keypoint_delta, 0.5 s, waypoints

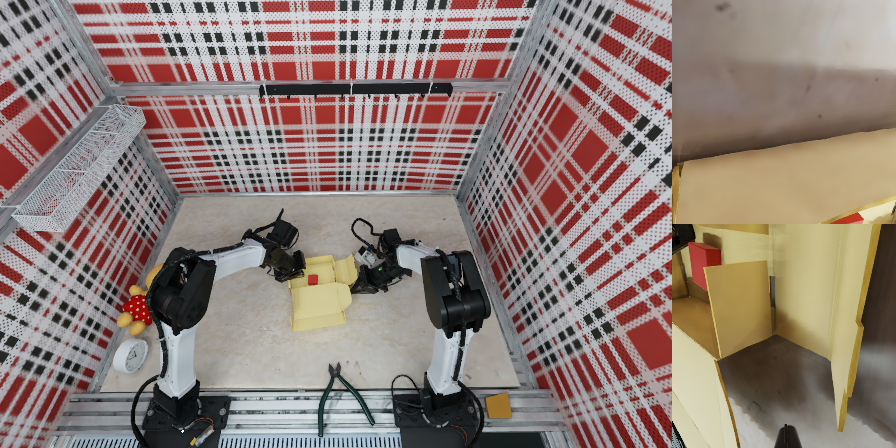R 51 836 430, -70 70 -9, 69 71 12, 0. L -120 859 502, 38 91 19, 89 -41 20, 0. Camera 875, -1 77 64, 100 1 0

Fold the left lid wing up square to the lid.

R483470497514514500516512498 L499512498495504493495503492
